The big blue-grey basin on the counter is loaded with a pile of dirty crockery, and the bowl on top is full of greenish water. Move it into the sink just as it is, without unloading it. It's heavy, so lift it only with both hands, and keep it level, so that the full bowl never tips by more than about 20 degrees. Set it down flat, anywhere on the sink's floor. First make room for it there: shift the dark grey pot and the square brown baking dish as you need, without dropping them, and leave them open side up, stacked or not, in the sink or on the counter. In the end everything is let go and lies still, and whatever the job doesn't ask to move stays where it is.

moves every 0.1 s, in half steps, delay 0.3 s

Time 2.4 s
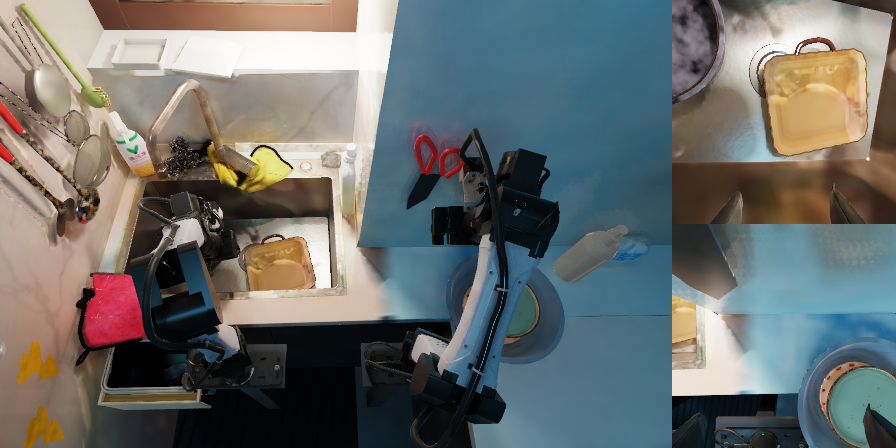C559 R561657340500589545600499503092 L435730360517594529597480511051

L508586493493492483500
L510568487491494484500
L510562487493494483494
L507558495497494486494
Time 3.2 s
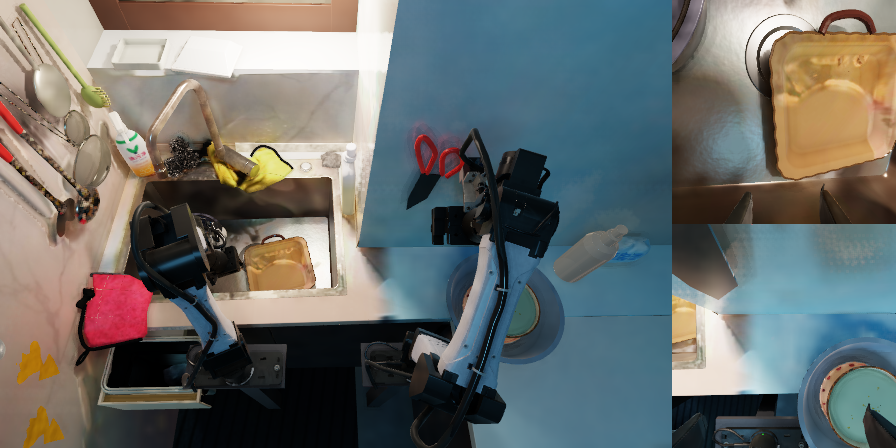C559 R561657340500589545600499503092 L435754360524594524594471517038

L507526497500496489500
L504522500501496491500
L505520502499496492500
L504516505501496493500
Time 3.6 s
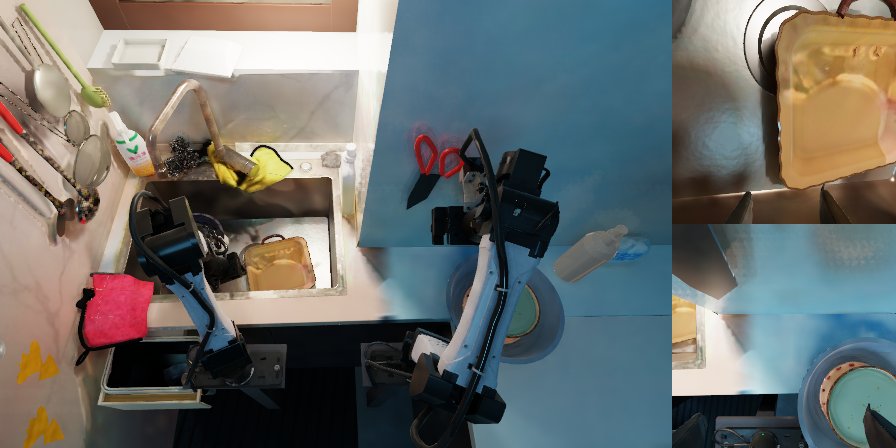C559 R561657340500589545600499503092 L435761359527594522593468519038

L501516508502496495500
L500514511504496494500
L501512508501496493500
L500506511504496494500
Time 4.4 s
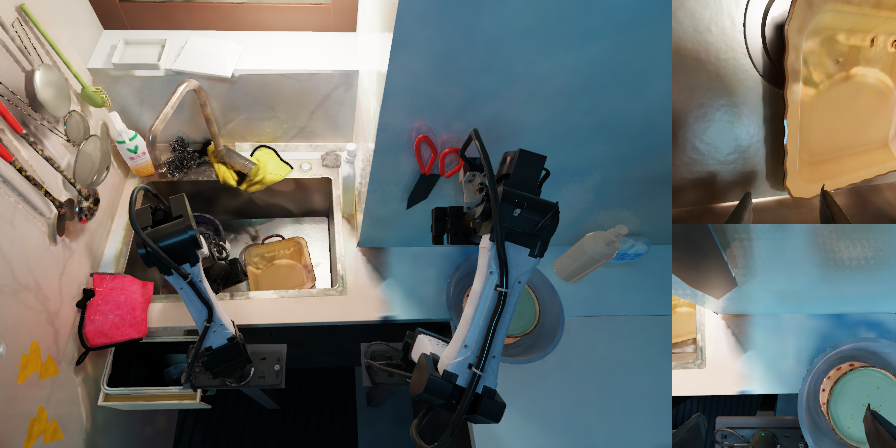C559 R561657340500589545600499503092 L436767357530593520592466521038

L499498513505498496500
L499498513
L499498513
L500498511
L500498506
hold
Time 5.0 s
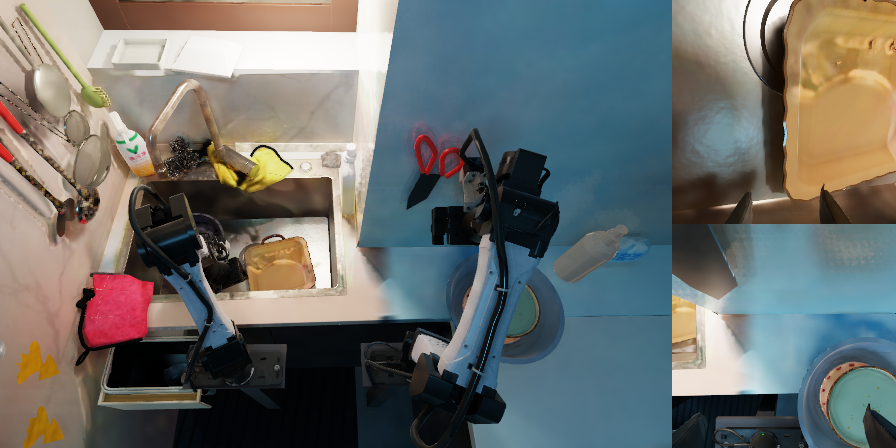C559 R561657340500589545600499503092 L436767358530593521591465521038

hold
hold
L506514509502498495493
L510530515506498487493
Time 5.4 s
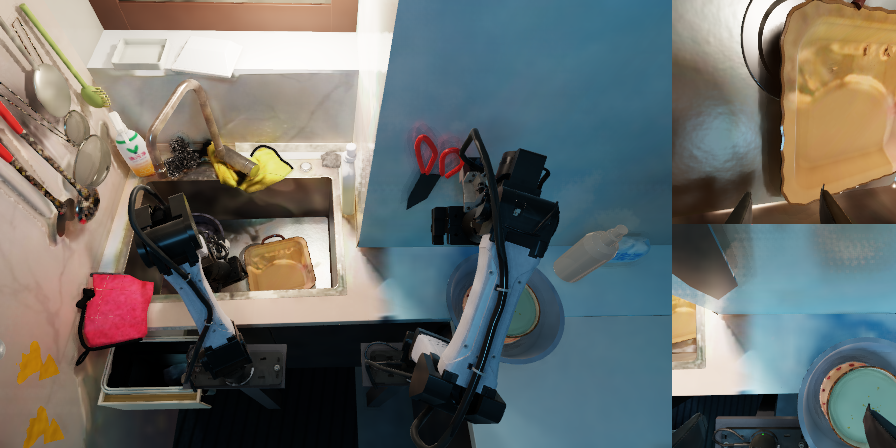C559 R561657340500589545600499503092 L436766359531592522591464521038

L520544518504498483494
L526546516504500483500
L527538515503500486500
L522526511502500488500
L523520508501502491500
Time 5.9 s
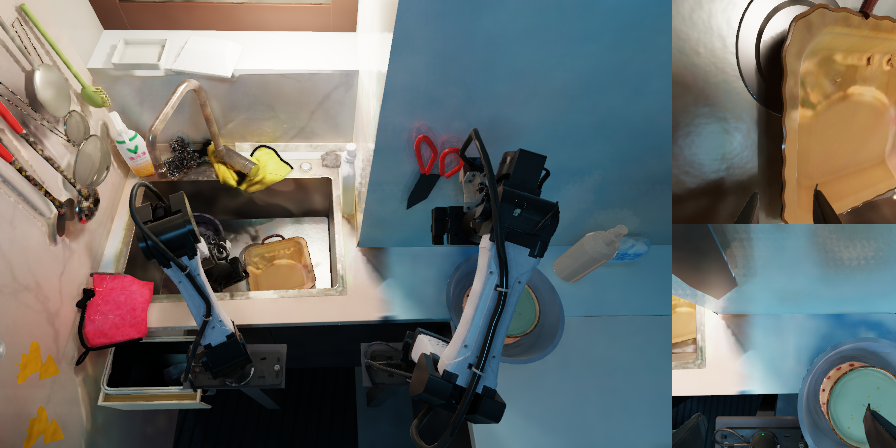C559 R561657340500589545600499503092 L437772361535590525589459521030

L523518508502502495500
L522518506
L522516502
L520516503
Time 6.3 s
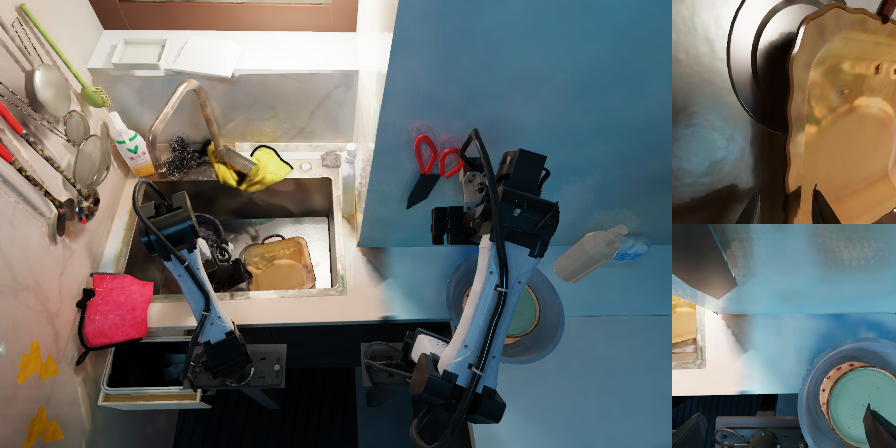C559 R561657340500589545600499503092 L439777363539588528586454522029

L519510503
L518510501
L516512502
L515512500
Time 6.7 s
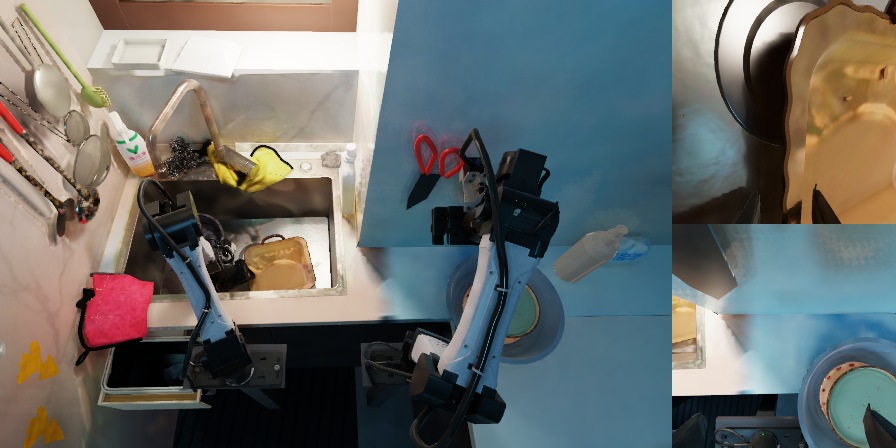C559 R561657340500589545600499503092 L440780364540587528586454522029

L514506499497504499471
L513502499497504499471
L508502499498504501490
L506504498497502503490
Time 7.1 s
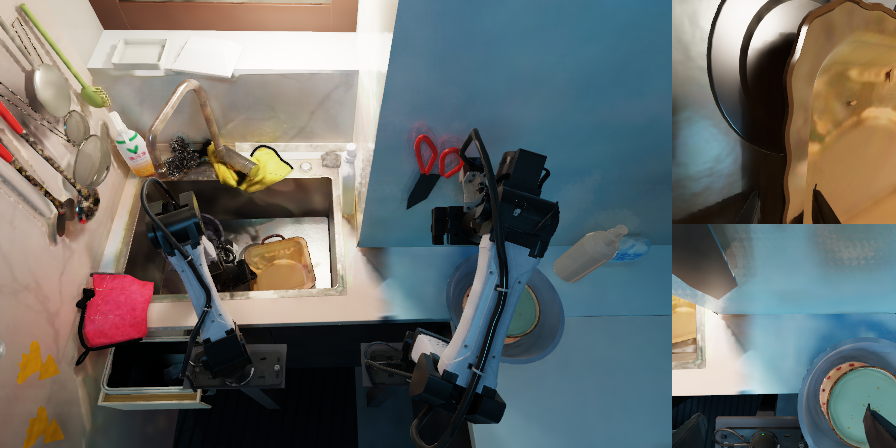C559 R561657340500589545600499503092 L441781365541587529585453522020

L506504498497502503490
L507504495
L505504496
L507504495
L507504495
L507504495
L507504495
L505504496
L505504496
L502504495
L502504495
L502504495
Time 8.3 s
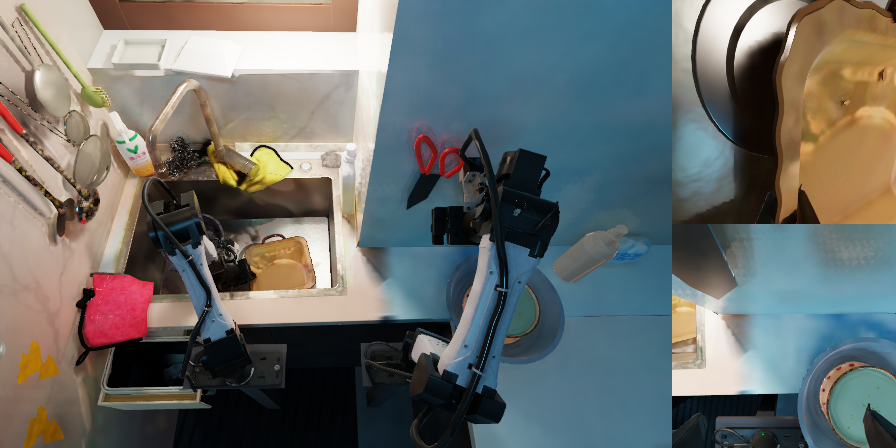C559 R561657340500589545600499503092 L442781365542586529585452521011

L502504495
L502504495
L502504495
L502504495
L500504494
L500504494
L500504494
L500502494
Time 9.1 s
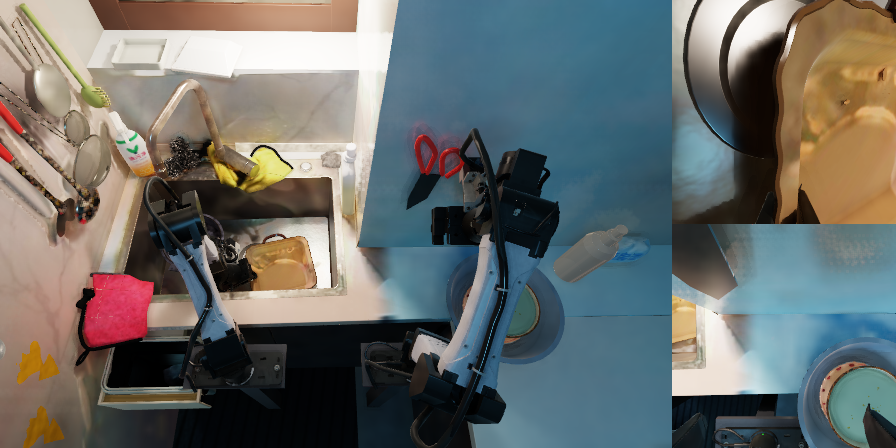C559 R561657340500589545600499503092 L443781366542586529585452521011

L500504494
L500504494
L500504494
L500504494
L500502494
L500502494
L498488494497502499490
L499476496499502496490
L498452501501502493490
L500430504506502487490
L500414515512504480490
L504402526519504473490
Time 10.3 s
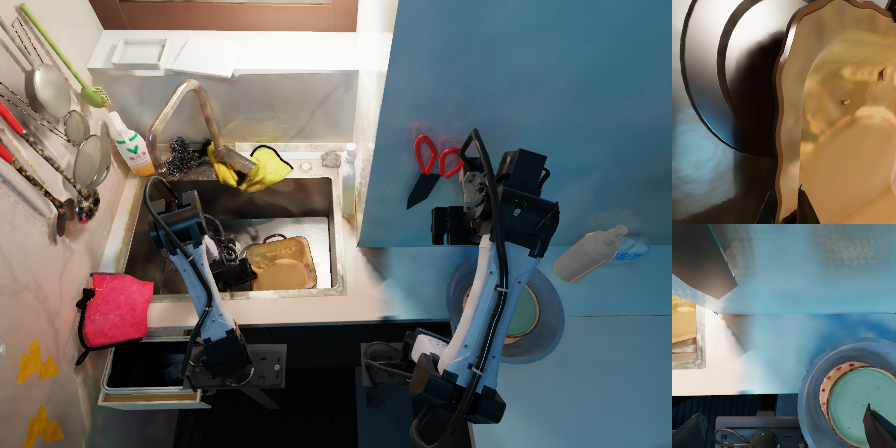C559 R561657340500589545600499503092 L443781365543586526585451522011

L504398537525504466491
L507392551531504460491
L506406558534504467491
L501424558533502476492
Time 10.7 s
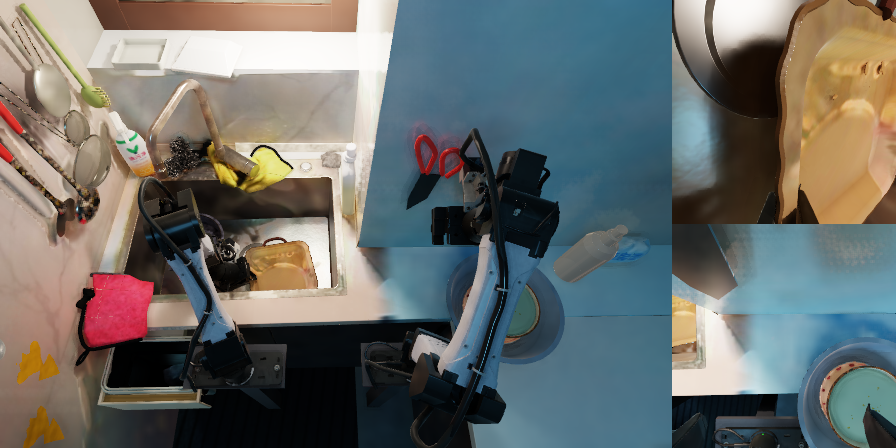C559 R561657340500589545600499503092 L444774361548586519582448524010

L497438551532498483492
L497442546528496484493
L498442544526496483493
L497442542526496483493
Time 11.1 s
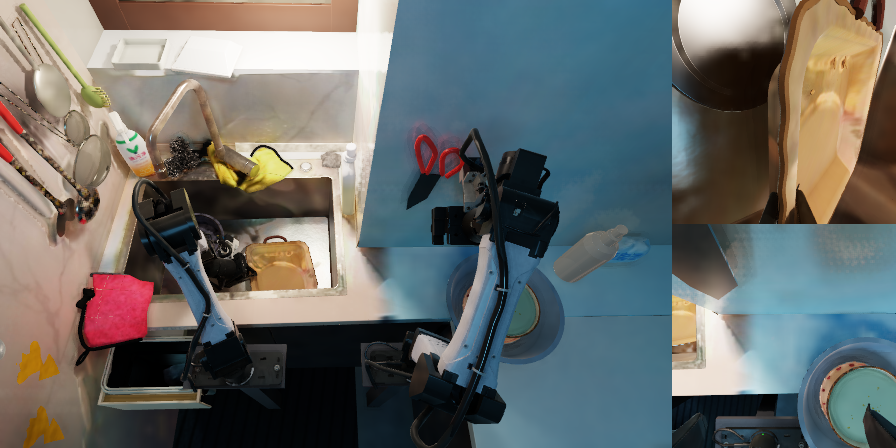C559 R561657340500589545600499503092 L446769362556580520577440521009

L497442542526496483493
L498442544526496483493
L498442544526496483493
L498442544526496485493
L498442544526496485493
L497442542526496483493
L499442541526496483493
L497442542526496483493
L498442544526496483493
L498442544526496483493
L498442544526496483493
L498442544526496483493
L498442544526496485493
L498442544526496485493
L497442542526496483493
L499442541526496483493
L497442542526496483493
L497442542526496483493
L498442544526496483493
L501432545526498479493
L502422549528498474493
L504408552532498466493
L507394560536498460493
L508398564538498461493
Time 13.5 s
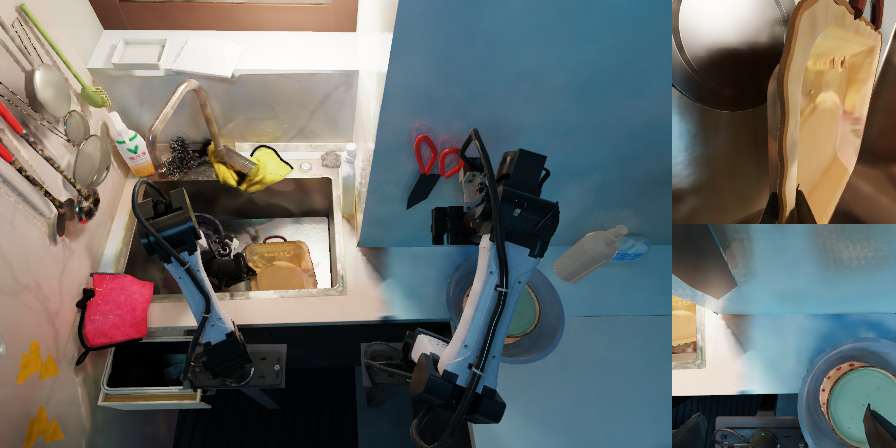C559 R561657340500589545600499503092 L445768362557580519577440522009

L507408566541496467493
L506416562541496473493
L505420556537494474493
L506422553535494475493
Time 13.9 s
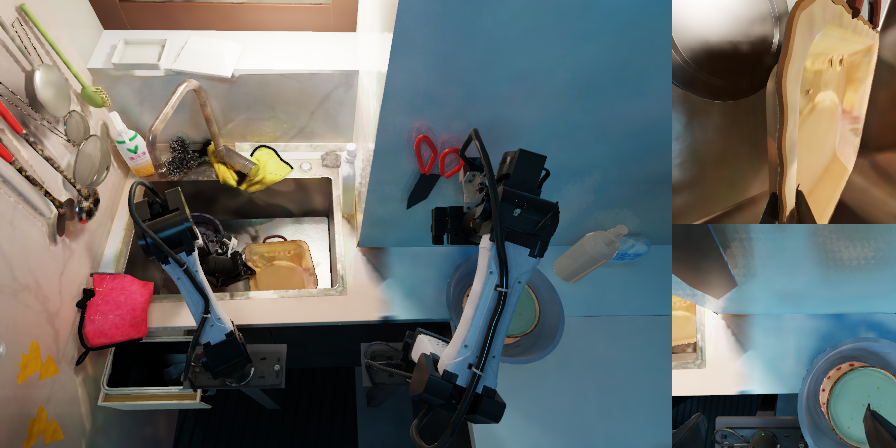C559 R561657340500589545600499503092 L446765362562577517573436522009

L506422552535494475493
L506422552535494473493
L506420552533494474493
L506422552535494475493
L508406553535496473493
L510390552535498469493
L512362558539500467493
L510344569547502466493
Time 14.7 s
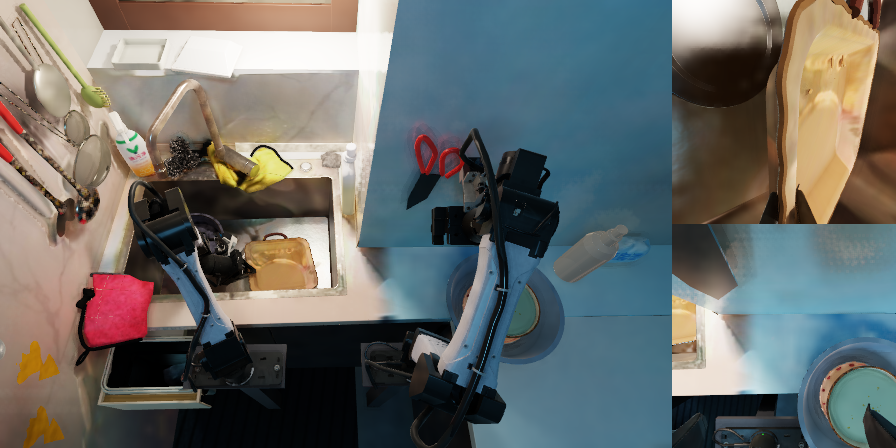C559 R561657340500589545600499503092 L446765363563576518573435521009

L506360573548500470493
L508350574550500469493
L511338566547502466493
L512354558543500468493
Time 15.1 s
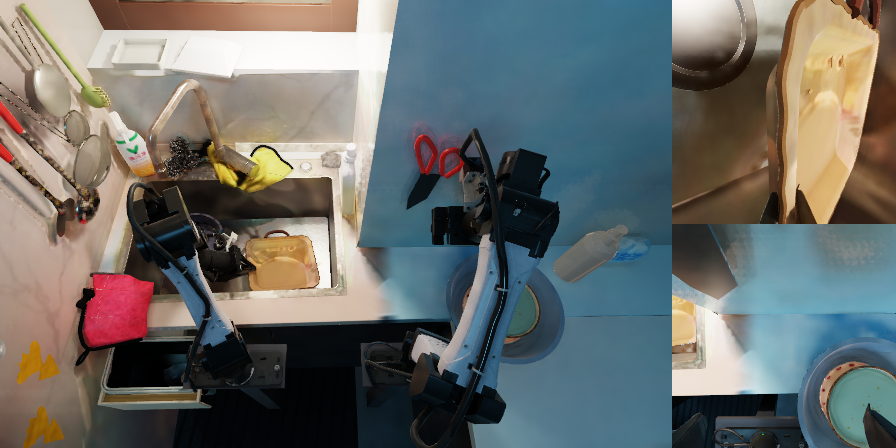C559 R561657340500589545600499503092 L447756362567573515570432519009

L514346561550498469493
L518334555546498471493
L517350549542496470493
L518344551545494471493
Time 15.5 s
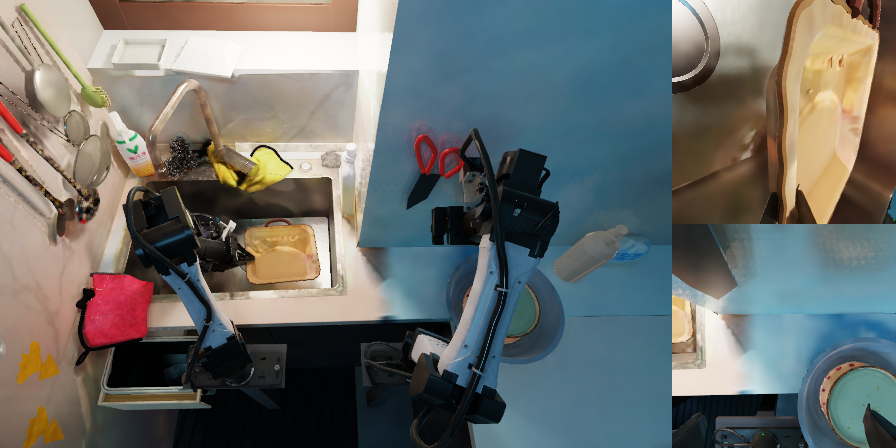C559 R561657340500589545600499503092 L448745364570569515568428513009

L522336545541494473493
L523352536538494472493
L526346539541496473493
L530338533538496472493
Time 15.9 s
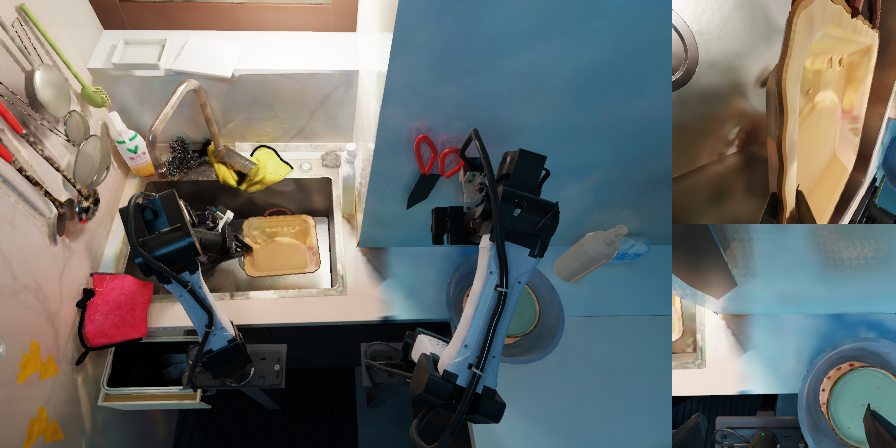C559 R561657340500589545600499503092 L449733364572567515566426511009

L530356531536496473493
L539362517541494473493
L551366493536494471493
L564380466530496468493
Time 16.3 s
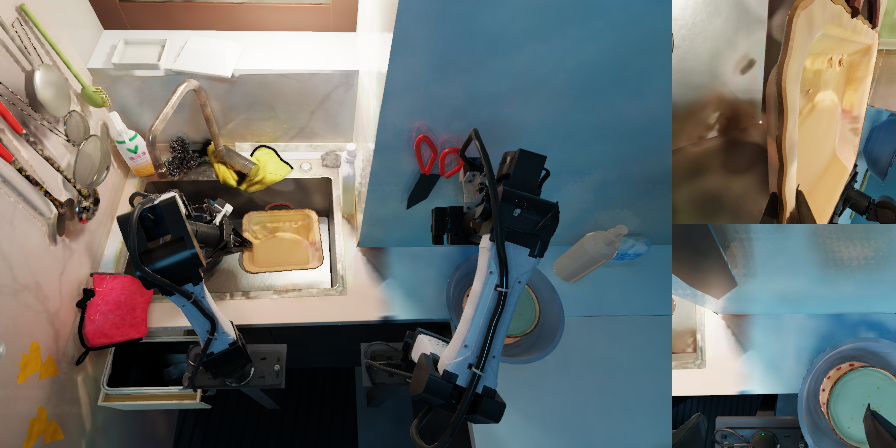C559 R561657340500589545600499503092 L451721362574566513565425510009

L571402452528496467493
L563424464526496468493
L562436460526494468493
L563440458527494470493
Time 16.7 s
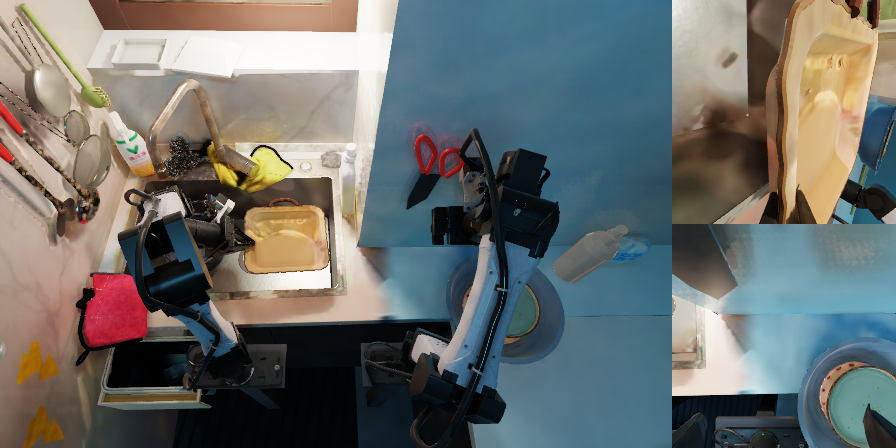C559 R561657340500589545600499503092 L455711357574565515565424505009

L558440466527494470493
L561440469526494468493
L563444464523492467493
L562446467522492468493
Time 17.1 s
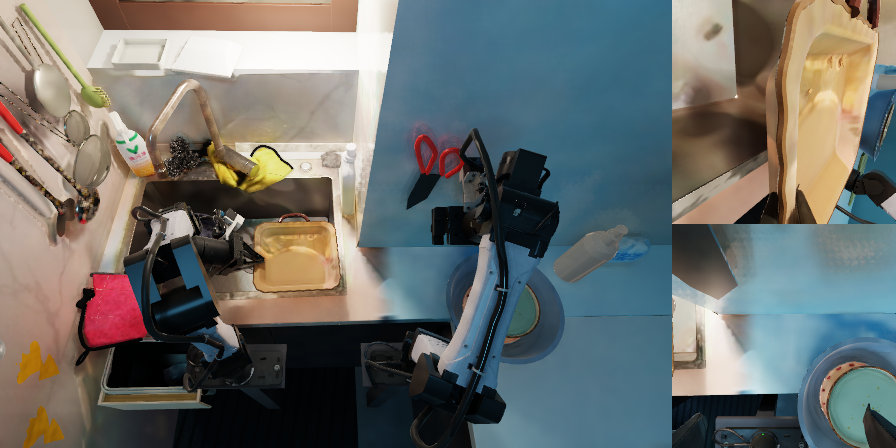C559 R561657340500589545600499503092 L462710345575565512565424505009

L569446474523492467493
L578446475525494464493
L572446482522492463493
L582442484518496458493
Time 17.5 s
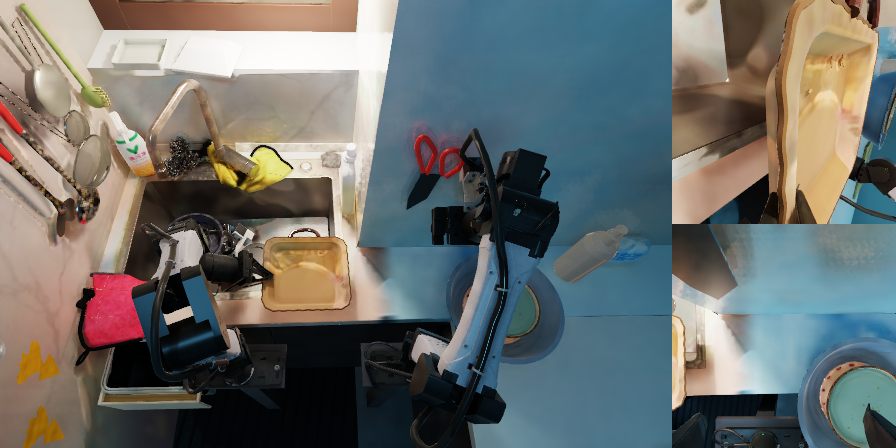C559 R561657340500589545600499503092 L468711335575565511565424501009

L595442490515498457493
L594438486511500457493
L600438486503498458493
L607446492500500461493
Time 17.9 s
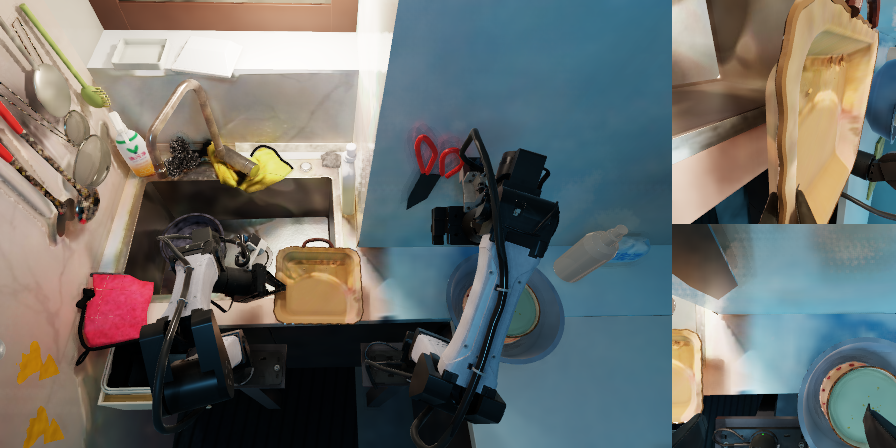C559 R561657340500589545600499503092 L476712330574566513567426493009

L589448490495500465493
L587456485483498468493
L590466492484498472493
L584462499490498474493
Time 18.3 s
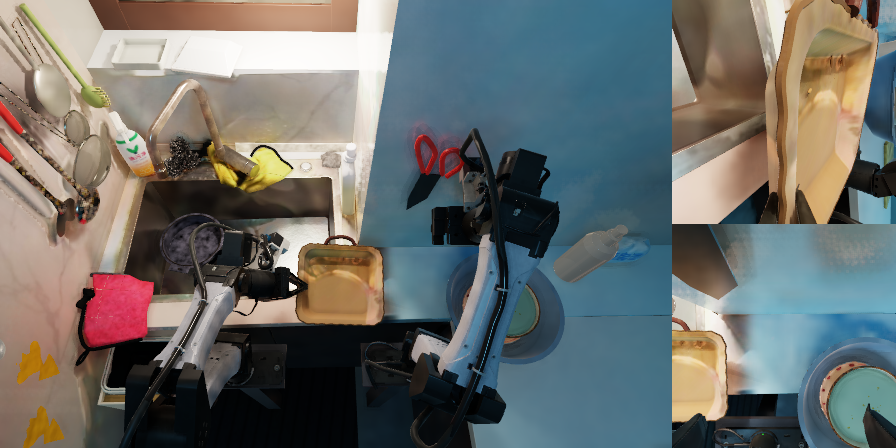C559 R561657340500589545600499503092 L489711330576563518565426482009

L575464494486498475493
L565470496487498479493
L562466499492500480493
L554462500496502480493
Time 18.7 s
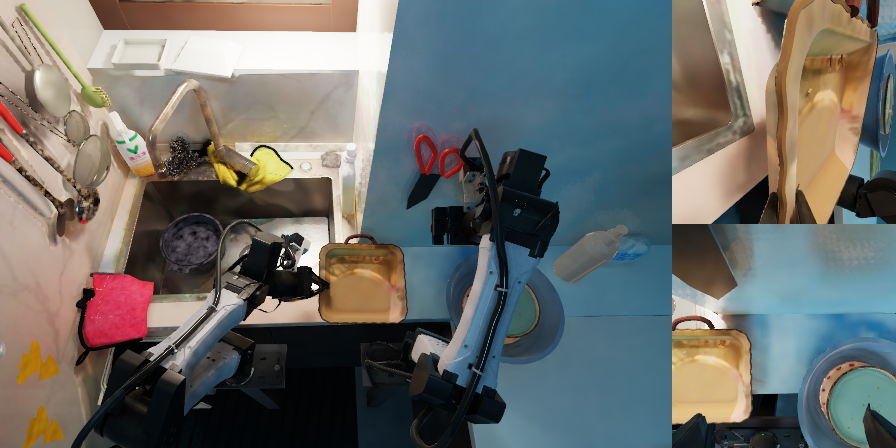C559 R561657340500589545600499503092 L501712331578560518563423486009

L543458500500504478493
L539454502503504480493
L538450502504506479493
L537448500506508478493
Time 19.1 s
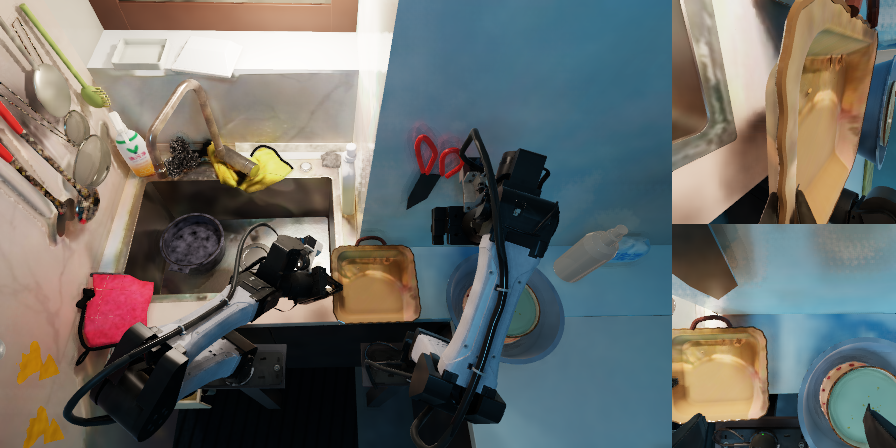C559 R561657340500589545600499503092 L508714331577561517563423492009

L538444502508508477493
L540442503510510477493
L540442503508510477493
L536442505508510477493
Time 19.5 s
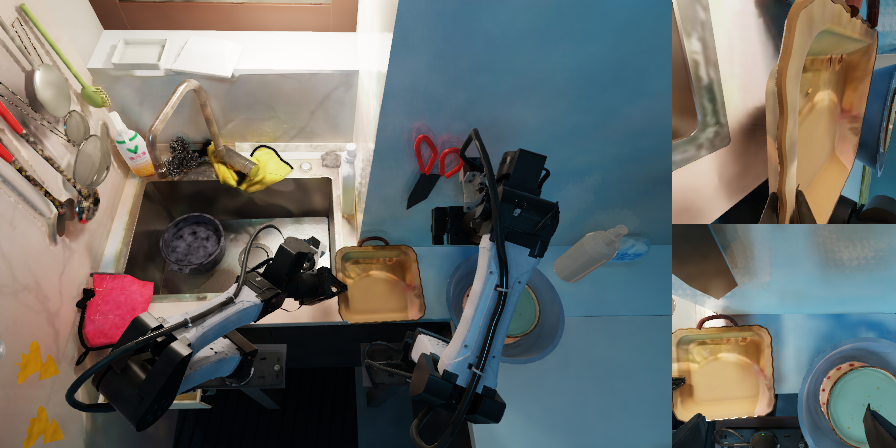C559 R561657340500589545600499503092 L511715331577562518563423495009

L533438506510510477493
L531434507512510476493
L528432506512510476493
L528434506512512476493
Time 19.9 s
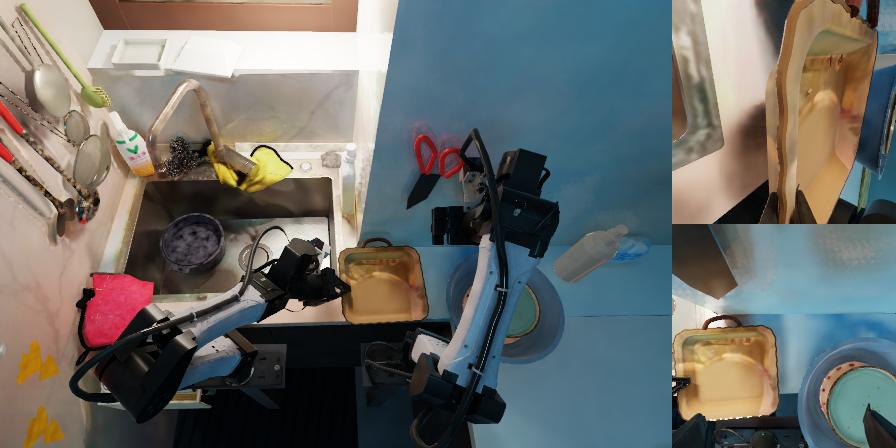C559 R561657340500589545600499503092 L512716331576562517564423497009

L528434506512512476493
L528434506512512476493
L528432506512512476493
L528432506512512476493
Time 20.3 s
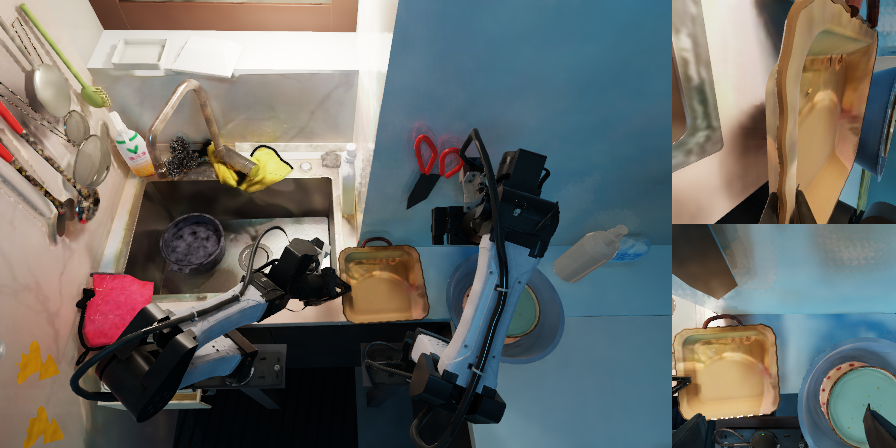C559 R561657340500589545600499503092 L513716331576562518564423497009

L527444504512512476493
L527456504509514475493
L526472500505514474493
L520490492500514478493
L516496487496516480493
L518494491497514477493
L517488495499514477493
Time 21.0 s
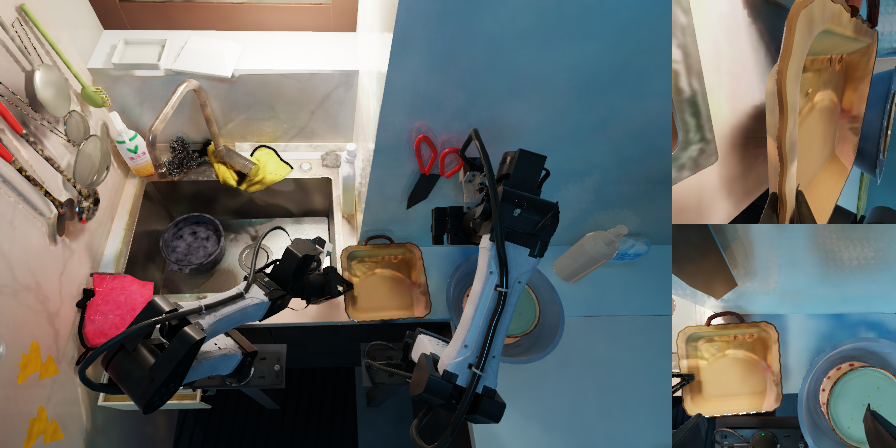C559 R561657340500589545600499503092 L514718332578560519562422496009

L516488496498512479493
L515478494498512479493
L510480494500510483493
L504486494501508487493
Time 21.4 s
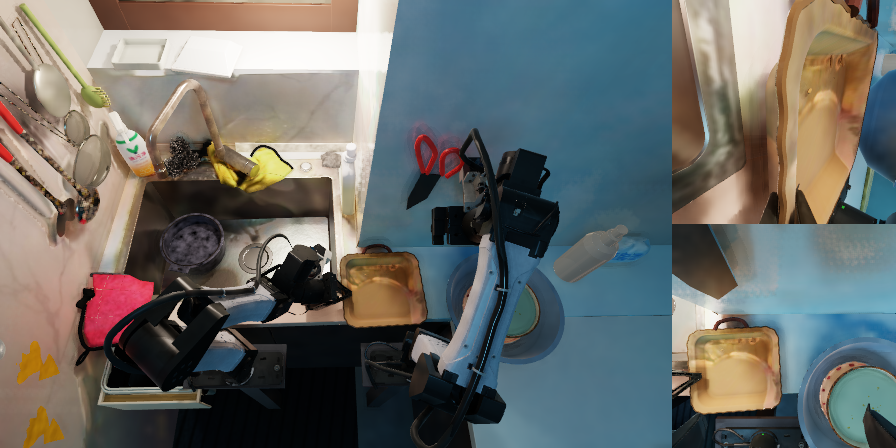C559 R561657340500589545600499503092 L513725331577561515562422499009

L502490495500508489493
L502490495501508491493
L500494496501506493493
L498498494502506495493
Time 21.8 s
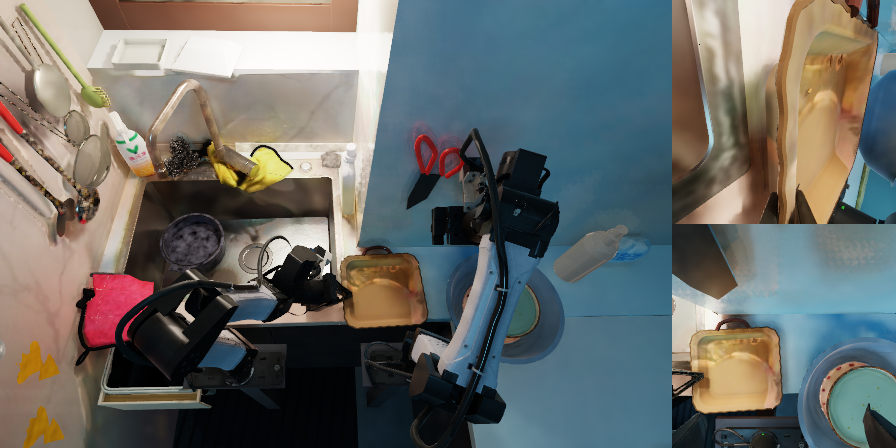C559 R561657340500589545600499503092 L514726331579560514561421500009

L493504494501504497493
L490508496500502500493
L490508496
L490506496
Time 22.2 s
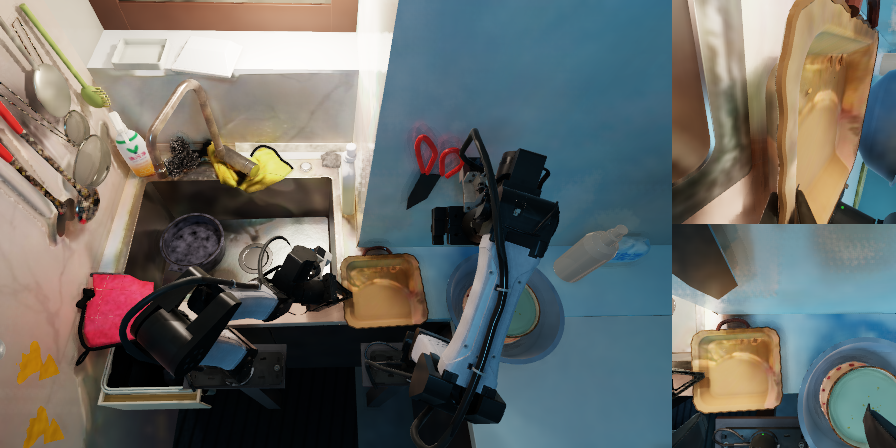C559 R561657340500589545600499503092 L514727331579560513560420501009

L490506496
L490506496
L490506496
L490506496
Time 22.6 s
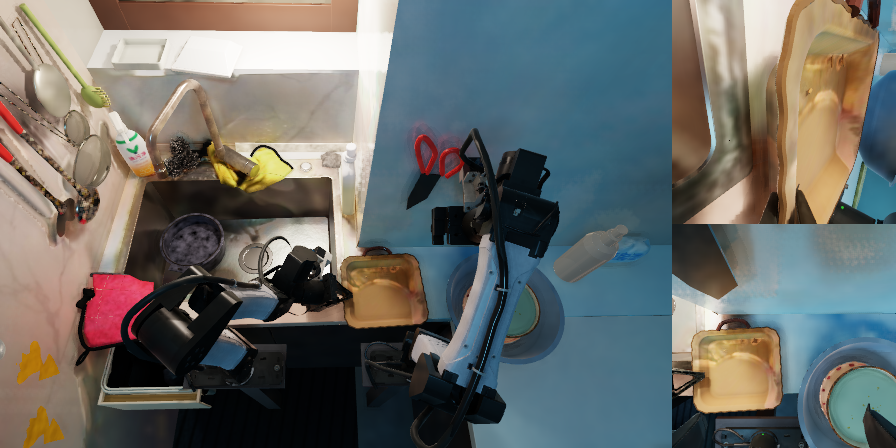C559 R561657340500589545600499503092 L514727331579560513560420501008

L489506494
L490506496
L491506495
L491506495
L491504495
L491504495
L491504495
L491504495
L491504495
L491504495
L491504495
L491504495
L494504496
L497502497
L497502497
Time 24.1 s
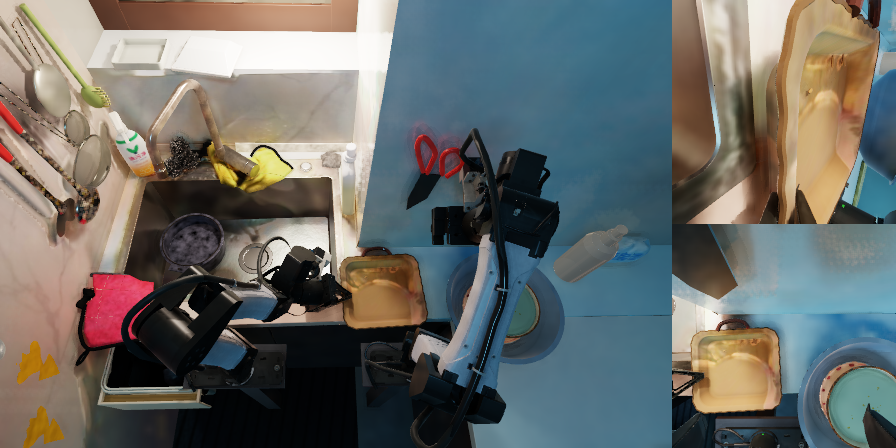C559 R561657340500589545600499503092 L513727331579559513560420501008

L497502497
L497502497
L497502497
L497502497
hold
L497502499503502501519
L497500499503502501519
R519506493500502500500 L486488497500500500514
R535512486498506501500 L477468503
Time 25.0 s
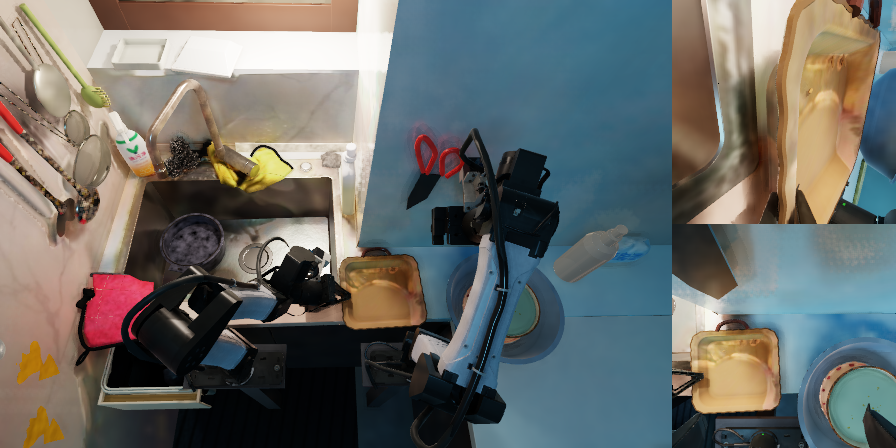C559 R561657340500589545600499503092 L513727330579559512560420501010

R553522477497506503492 L468448502503500497500
R560528472498502505492 L468436500506504498500
R558530473498498505500 L474428506509506496500
R557530475498494505494 L505422517516510498505
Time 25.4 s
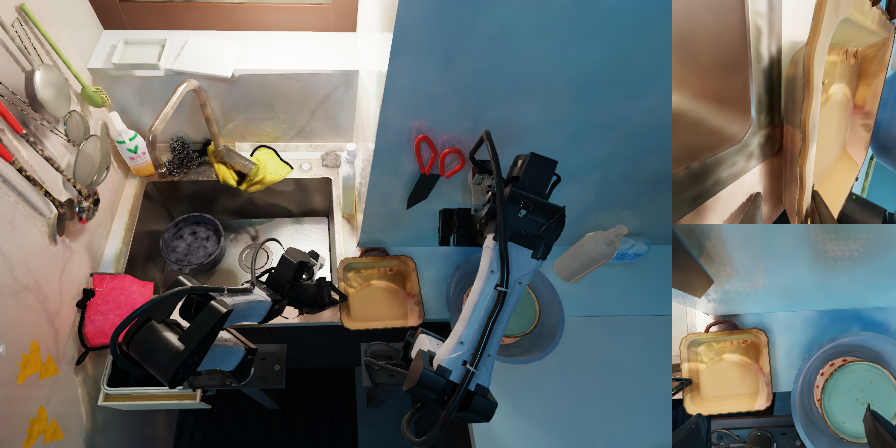C559 R566658338503590544600498497090 L508728328577563511563423502027

R558530477499494507494 L529416525522514500505
R561532476499496507500 L540420525519514505500
R539524484500494506500 L535436523517508504500
R541524484502494506493 L535440523517506504505
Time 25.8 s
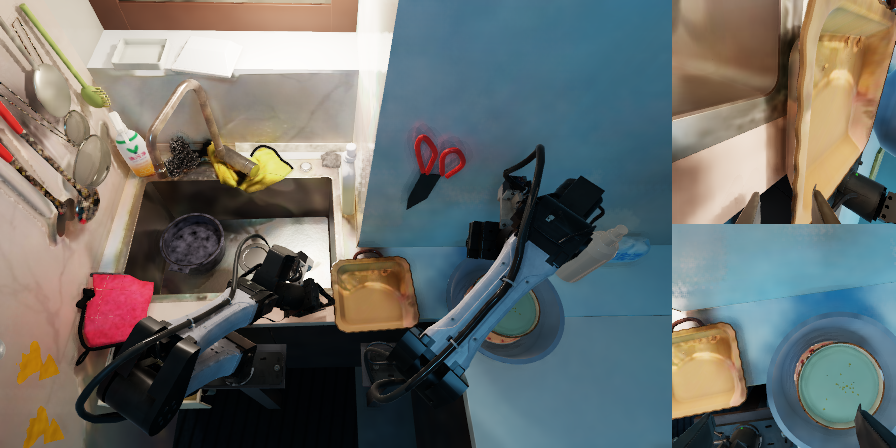C559 R578662332505591542599499489080 L502723325573568508568427502030

R548528481502498506493 L533442519514506509505
R563536475500502506500 L540434519515508511500
R546528486 L535442523516504507500
R545530484501500504494 L539450521514502507500
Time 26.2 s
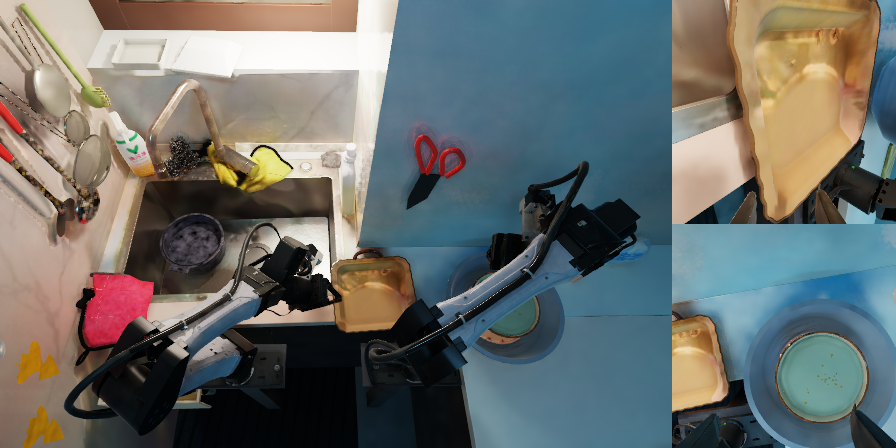C559 R588666328504592540599501487074 L505718325568573506573432494035

R550534480503502503494 L545454516513504510500
R562544473502506506500 L554448517513504512500
R545536482501502508500 L545452521511500506500
R540536482503502507493 L554456522511498506506
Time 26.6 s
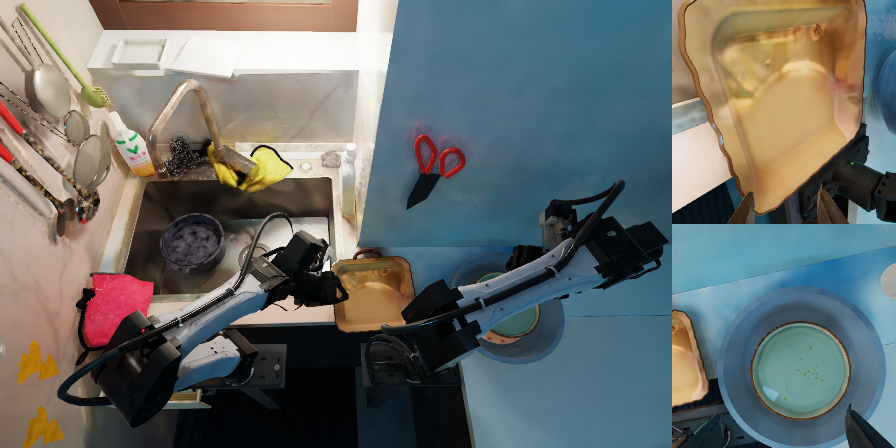C559 R597670323505592538599502483068 L508713324562578505578439485036

R547540477502506506493 L565460517510498509506
R555550471502508506500 L579458514511500511500
R539542480501506508500 L561462517509496507500
R534546478501506508493 L568466518511496506500
